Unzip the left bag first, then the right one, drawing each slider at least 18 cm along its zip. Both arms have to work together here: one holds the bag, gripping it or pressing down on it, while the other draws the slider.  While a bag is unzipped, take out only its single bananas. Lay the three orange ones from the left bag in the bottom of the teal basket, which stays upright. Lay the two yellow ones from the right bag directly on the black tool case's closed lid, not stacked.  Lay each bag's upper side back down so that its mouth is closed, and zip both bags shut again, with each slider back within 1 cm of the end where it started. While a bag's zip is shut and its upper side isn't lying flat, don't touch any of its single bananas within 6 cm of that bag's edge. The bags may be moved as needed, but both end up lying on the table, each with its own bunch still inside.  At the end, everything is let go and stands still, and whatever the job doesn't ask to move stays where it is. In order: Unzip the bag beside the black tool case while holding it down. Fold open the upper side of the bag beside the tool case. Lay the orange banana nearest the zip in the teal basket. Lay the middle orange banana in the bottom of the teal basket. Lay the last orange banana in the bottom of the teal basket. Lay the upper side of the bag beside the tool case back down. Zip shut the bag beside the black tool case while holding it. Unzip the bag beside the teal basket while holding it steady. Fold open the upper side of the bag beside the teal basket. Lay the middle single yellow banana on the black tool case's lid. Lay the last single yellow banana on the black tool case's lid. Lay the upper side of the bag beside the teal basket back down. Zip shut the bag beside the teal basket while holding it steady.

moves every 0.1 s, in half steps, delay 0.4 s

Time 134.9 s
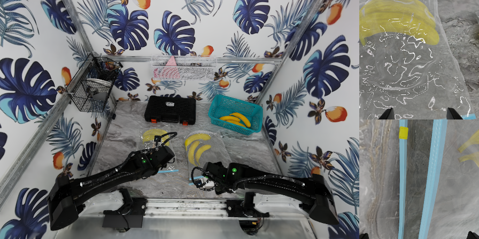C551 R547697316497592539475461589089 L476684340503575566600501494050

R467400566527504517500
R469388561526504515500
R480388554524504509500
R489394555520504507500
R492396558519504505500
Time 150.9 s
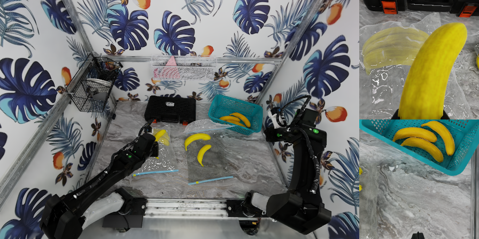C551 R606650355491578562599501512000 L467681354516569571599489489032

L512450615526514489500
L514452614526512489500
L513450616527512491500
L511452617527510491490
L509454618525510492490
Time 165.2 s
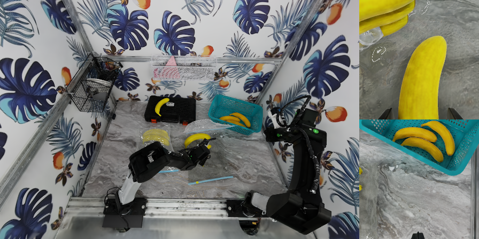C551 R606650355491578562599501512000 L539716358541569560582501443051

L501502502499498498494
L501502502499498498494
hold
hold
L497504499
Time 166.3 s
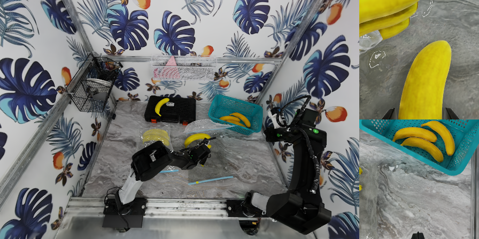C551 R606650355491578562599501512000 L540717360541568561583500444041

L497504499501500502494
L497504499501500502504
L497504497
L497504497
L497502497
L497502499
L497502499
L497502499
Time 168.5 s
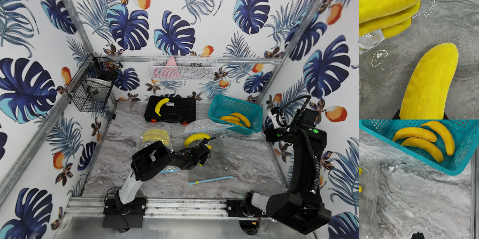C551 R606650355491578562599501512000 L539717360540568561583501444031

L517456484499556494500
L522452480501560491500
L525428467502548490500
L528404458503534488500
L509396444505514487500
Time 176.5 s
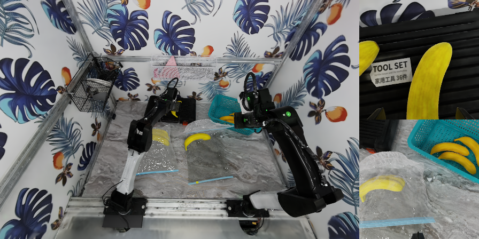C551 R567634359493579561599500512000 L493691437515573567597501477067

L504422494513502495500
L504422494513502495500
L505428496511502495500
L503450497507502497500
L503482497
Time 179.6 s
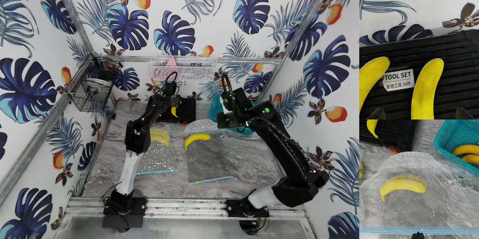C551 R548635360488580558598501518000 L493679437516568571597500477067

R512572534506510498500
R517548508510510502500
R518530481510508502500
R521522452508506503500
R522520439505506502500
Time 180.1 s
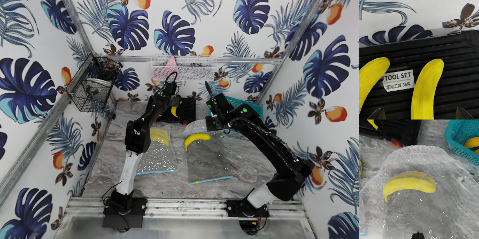C551 R540647363492584554599499516000 L493679437516568571597500477067

R520530430503508501500
R523538432500508500500
R524548433499510498500
R525552435498510496500
R524554440498510496500
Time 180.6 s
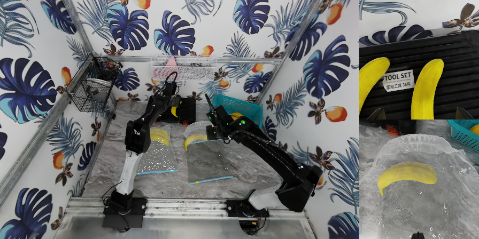C551 R542656355491584554599500516000 L493679437516568571597500477067

R525558441497512499500
R526562448497512499500 L503506481490488496500
R525564450499512498500 L506512463478476490500
R522568456499510498500 L508524438470470487500
R521572458499510498500 L510530422470466487500
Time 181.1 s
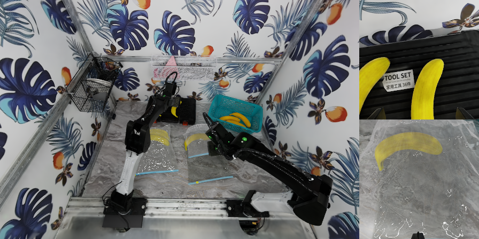C551 R544666340492586550599500517000 L493679437516568571597500477067

R521574463499510498500 L505538411469466489500
R519576468499510498500 L499526405474466489500
R517578473499510498500 L498492409482466488460
R515580478499510498500 L499474411488466488460
R513580484500510500500 L503468414491468489460
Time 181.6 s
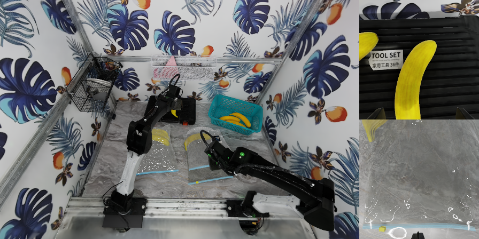C551 R546680329493589546599500516000 L497686429514576563599493487067

R512582488500508500500 L504476412489470489472
R510582493500508500500 L501482410487470490480
R508582494497506499500 L499484407486470493500
R503578497 L499482407486470493500
R502574499496504502500 L499478407486472493500
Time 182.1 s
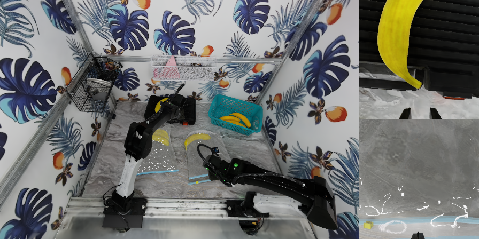C551 R547696322495591542599499514000 L500693411509585552599487503010

R503560501 L499476405486472493500
R503546501 L498476403485470496500
R505528502 L500476402485470496500
R509518501 L500478402483470496500
R513482499 L497478406483470496500
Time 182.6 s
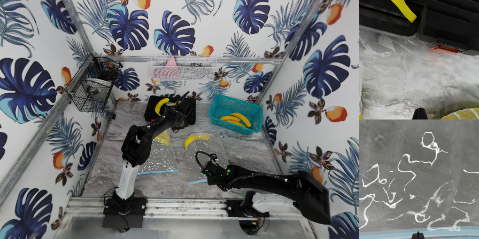C551 R548711321497592539599498513000 L504695393508589544597483517000

R518452497 L496478408483470496500
R518446497499504494500 L491478428486474497500
R499462483498504494530 L494480424483474496500
R490494461493504490530 L499480416479472496500
R481512445490504487522 L507482404473470494500
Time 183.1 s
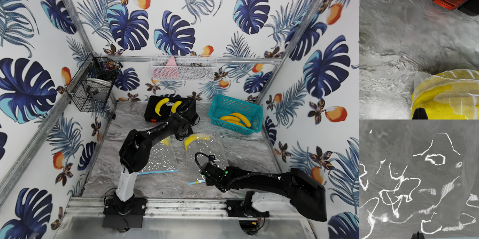C551 R546713321494592540599501513000 L510694376507593537593481530000

R474510448493508488500 L513484397470466491500
R469508459494512492500 L522490404465462489500
R470508465497512493500 L524494418462458488500
R489506479499512492500 L513490444470464491500
R492514491501512493500 L512508462472466495500
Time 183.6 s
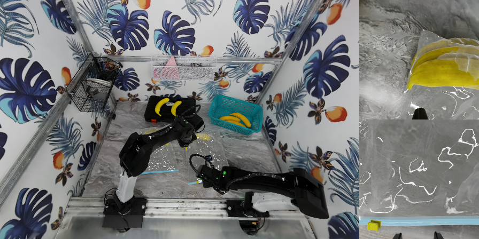C551 R540708316492593537599502517030 L514694363507596528588481543000

R493520499503510492500 L506526473469468498500
R489524500503508492500 L506534478470470500500
R492518501505506496500 L500526480474476500500
R498506505506506498500 L495518487477478501500
R505500507506506498500 L492512492478480500500
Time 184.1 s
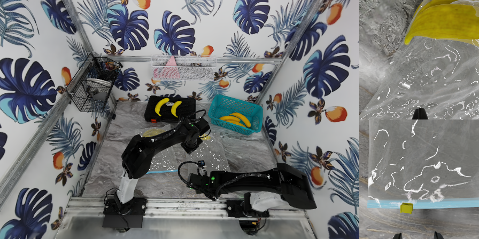C551 R531710309494594533599502514030 L522694353514598515577480560000

R510500509505504496500 L490514496480480500500
R512500508507504495500 L488516492479482502500
R514500507506504493500 L488516492481482502500
R514500507506504493500 L491518493481482502500
R517500508506502493500 L491514495483484501500
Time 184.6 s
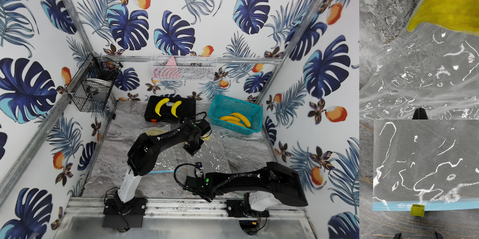C551 R528712308494594533599501513030 L525699351516599505569485570000

R514500507504502494500 L489510494486488504500
R510500504 L489504494489490505500
R510500502 L489500494491492504500
R507500501 L487498495493494505500
R503500501 L487498495493494505500
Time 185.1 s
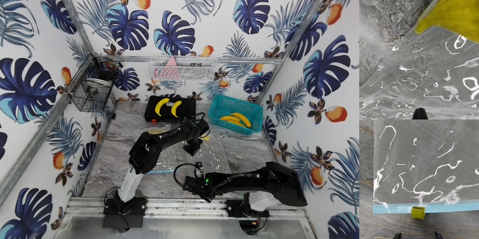C551 R528712309495594535599501512030 L525703351517598499564489576000

R502500499 L485498496493494505500
L485498496493496505500
L487500495493496505500
L491502493495498504500
L495502493
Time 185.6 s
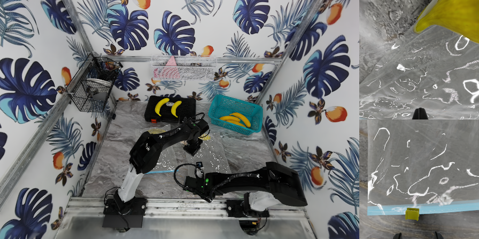C551 R529712309497593535599499511030 L525703351518598498563490577000

L498502496
hold
hold
hold
hold
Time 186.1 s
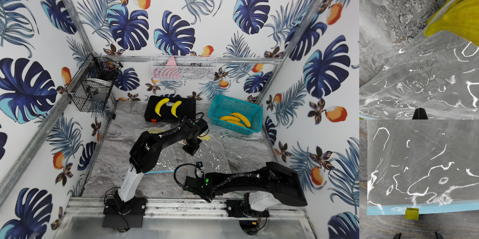C551 R529712309497593535599499511030 L524703351516599496561493579000

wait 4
R491512499 L498502501
R485524500 L496504502
R487534501 L494508501
R489538500 L494510501
R493528499 L491510499
R496520500 L489508500
R497514499 L489508500
R499512498 L490512502
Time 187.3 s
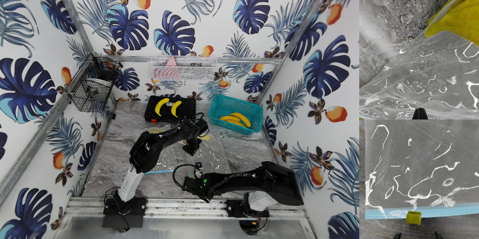C551 R529715310498594535599498511030 L523703351516599496561494579000

R501512497 L492514501
R502512499 L494512502
R502510499499500498492 L494514502
R502506499499500498492 L494516502
R501502497500500500473 L494516501
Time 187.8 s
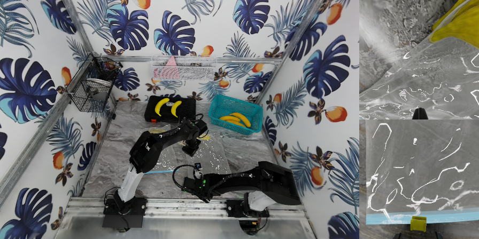C551 R528717310497593536599499511030 L523705351516599495561494579000

R499500498500500500478 L494510501
R499500498500500500490 L494508501
R499500498500498500490 L492508501
R500500500500500500490 L492508501
L492508501
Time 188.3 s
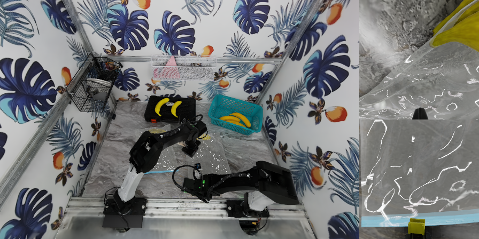C551 R528718310498594535599498511011 L523707351516599495561494579000

L491508499
L493506499
L494506501
L496506500
L496506500
L496506500
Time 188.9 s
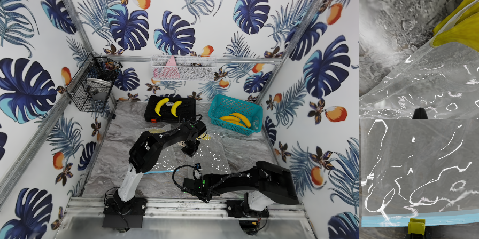C551 R528718310497594535599499511011 L523707351518598495561493579000

L496506500
L496506500
L496506500
L496506500
L496506500
L496506500
R518496501 L496508500
R534494503 L496512500
R555494507 L496510500
R569494508 L494510501
R576494509 L492510501
R574494510 L492510501
R573494508 L493512503502500506500
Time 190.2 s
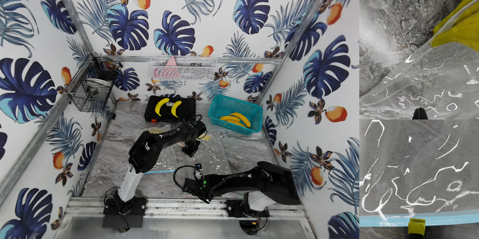C551 R530718310497593536599499511011 L523707350518598495561493579000

R573494508 L491510504502500506500
R573494508 L491512504502498506500
R573494508 L490512502503498507500
R571496509 L491512504501498508500
R570496507 L491512504501498508500
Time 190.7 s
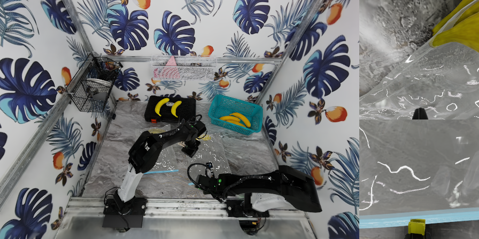C551 R544718311497593536599499511011 L523707350519598494561492579000

R570498507 L491512504501498508500
R570498505 L491512504503498507500
R565498505497494499490 L491512504503498507500
R556498504497494499490 L491512504501498508500
R545498503497494499490 L491512504501498508500
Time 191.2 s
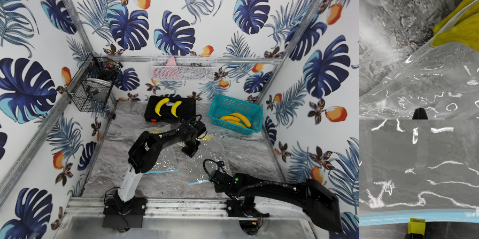C551 R560718313497593536600499510011 L523707350520598495561492578000

R526498500498494501490 L491512504501498508500
R518498501499494503490 L491512504501498508500
R515500500497494503490 L491512504501498508500
R517500499497494503490 L491512504501498508500
R515500500497494503490 L491512504501498508500
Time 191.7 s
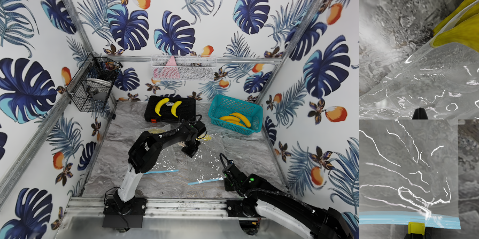C551 R572717315498593536600499509011 L523707350520598495561492578000

R513500499499494503490 L490512502501498508500
R512500497499494503490 L490512502501498508500
R512500497500494504490 L490512502501498508500
R510500498499494503490 L486512504501498508500
L482514503500498511500
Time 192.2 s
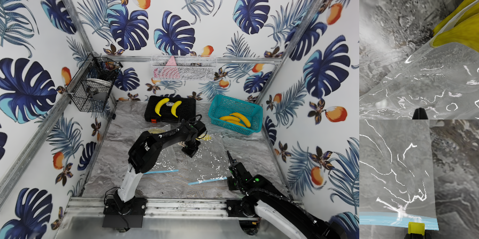C551 R576717315498593535600499509011 L523707350520598495561492578000

L482512503500498511500
R497500497 L481512502500498511500
R497500497 L483512501499498509500
R497500497 L485512500499498509500
L485512500499498509500
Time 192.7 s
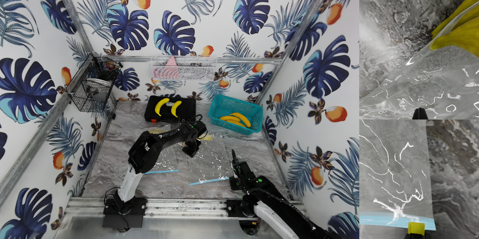C551 R578717316497593535599499511011 L524707350521598495562490578000

L485512500499498509500
L485512500499498509500
L485512500499498509500
L485512500499498509500
L487512499499498509500
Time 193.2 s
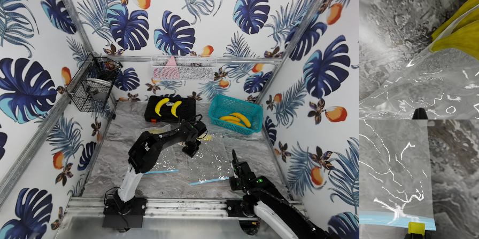C551 R578717316497593535599499512011 L524707351520598496562490578000

L487512499499498509500
L487510499499498507500
L487512499499498507500
R500500500501502502516 L487488499499498507500
R500500500501502502516 L487464499499498507500
R500474500485502496518 L487464501499498507500
R502450504469502489505 L499466498
R503424518475502491500 L509440496499500492500
R504414531490500496500 L515414494501502487500
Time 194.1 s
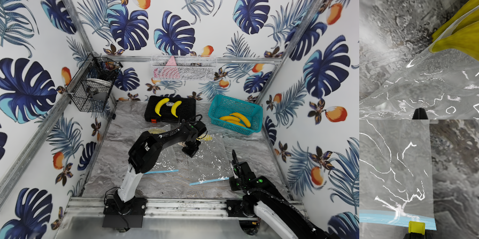C551 R578717315495594535599501513019 L523707351518598496562492578000

R518426527 L504404490502502484500
R529436522 L490402482503502481500
R539440525498494496500 L473402472503502481500
R542440528501492497500 L464402467504502479500
R541440530501490497500 L461406464504504479500
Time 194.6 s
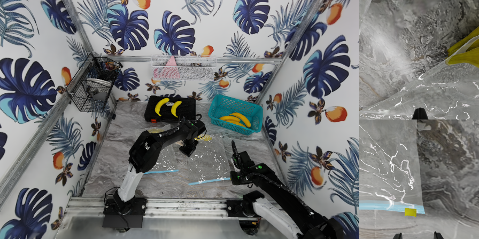C551 R578707317499598521600499510029 L517705350508599494561499579000

R542440532501488497500 L461412464504504479500
R537442532501486497500 L466418467504504479500
R532448530501486497500 L474424470504506479500
R525456524502486499500 L483430475504506479500
R516470517502488499500 L498442481504506479500
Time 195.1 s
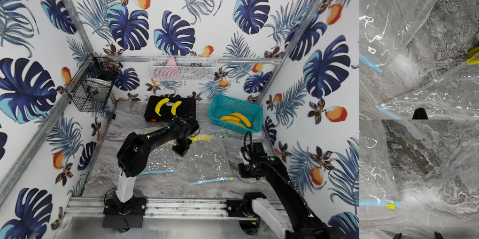C551 R587696321500598521600499506029 L506696346507600494560500580000

R507480512504490498500 L504446483504504479500
R501488508504492498500 L506446484504504479500
R502490510504496498500 L506446484504504479500
R503490512 L506444484506504478500
R503488512 L508446483506504478500
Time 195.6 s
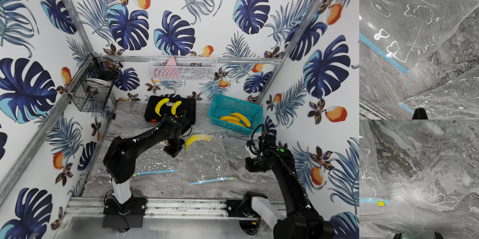C551 R593689325499598519600499509029 L497690342507600494560500580000

R503490512 L509448485504504479500
R502492510 L510448487504504479500
R501498506 L512450488506504478500
R502498504 L517452488506504478500
R502498504 L521454489506504478500
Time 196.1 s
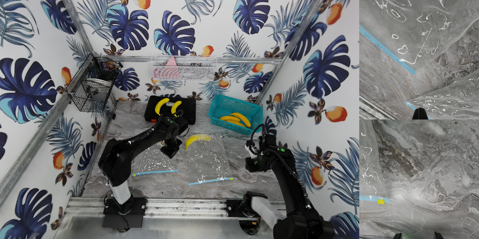C551 R593688325499598520599499511029 L494688340507600494560501580000

L523456492506504478500
L524458494506504478500
L524458494506504478500
L525458493506504478500
L524462494504504479500
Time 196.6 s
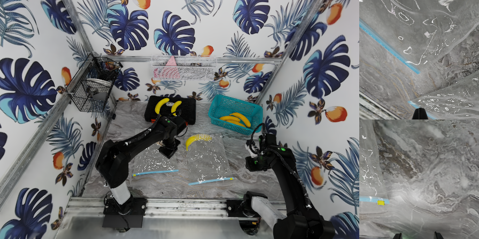C551 R593688326499598520599499511029 L492687339507600494560501580000

L523474497502502484500
L518486501500502489500
L515494504501500493500
L511494506
L507498506
L503498503
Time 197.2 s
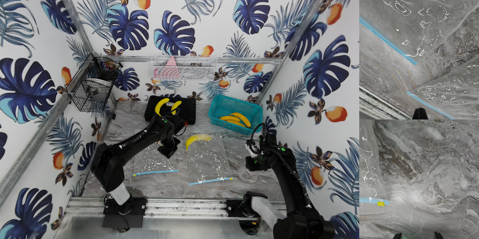C551 R593687326499598521599498511029 L493683338514599495561495579000

hold
hold
hold
L498502501501500502540
L498502501501500502540
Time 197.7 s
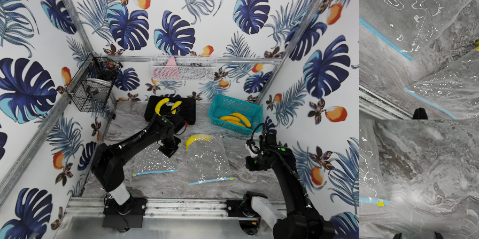C551 R593687326499598521599498511029 L495682339517598496561493579000

L498502501499500503526
hold
hold
L497504499
L497504497
L497504497
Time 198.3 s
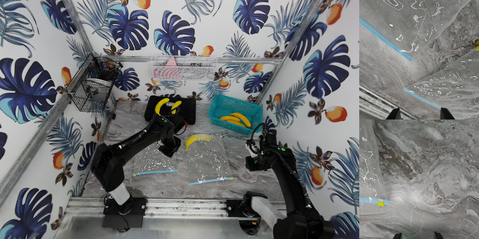C551 R593687326499598521599498511029 L495682339517598496561492579039

L498504496
L499504498
L497504499
hold
hold
hold
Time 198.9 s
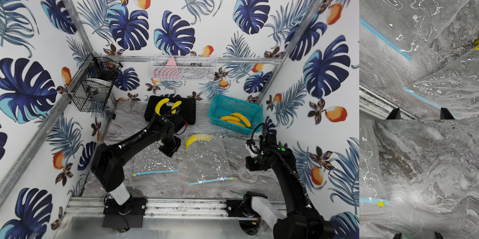C551 R593687326499598521599498511029 L495682339517598496561493579039

hold
hold
hold
hold
hold
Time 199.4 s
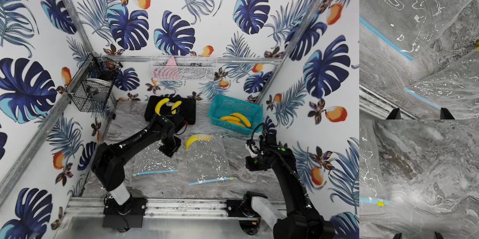C551 R593687326499598521599498511030 L495682339516599495561494579039

hold
hold
hold
hold
hold
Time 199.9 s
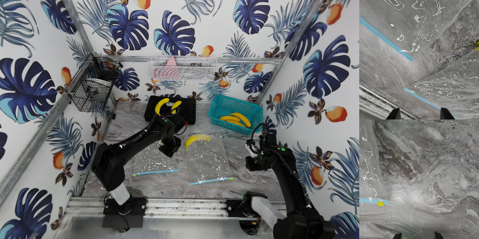C551 R593687326499598521599498511030 L495682339516599495561494579039

done
